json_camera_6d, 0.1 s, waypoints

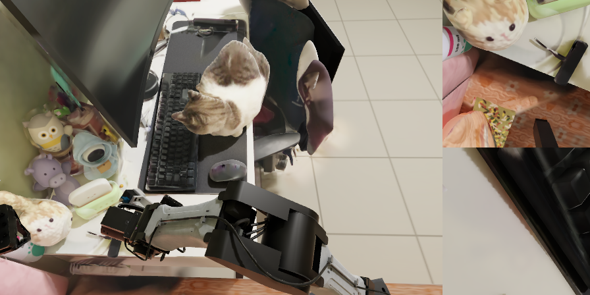R -125 161 715, 4 -10 99, 54 -84 -10, 2. L -359 160 474, -2 38 92, 94 -32 15, 36. Camera 695, -5 -54 -84
{"right": {"position": [-0.125, 0.161, 0.715], "rotation": [-0.844, -0.537, -0.015, 0.535, -0.838, -0.103], "gripper": 0.002}, "left": {"position": [-0.359, 0.160, 0.474], "rotation": [-0.353, -0.867, 0.351, 0.935, -0.320, 0.151], "gripper": 0.036}}

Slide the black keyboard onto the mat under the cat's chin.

{"right": {"position": [-0.139, 0.146, 0.704], "rotation": [-0.554, -0.786, -0.274, 0.831, -0.544, -0.118], "gripper": 0.003}, "left": {"position": [-0.360, 0.160, 0.475], "rotation": [-0.343, -0.872, 0.350, 0.939, -0.314, 0.141], "gripper": 0.036}}
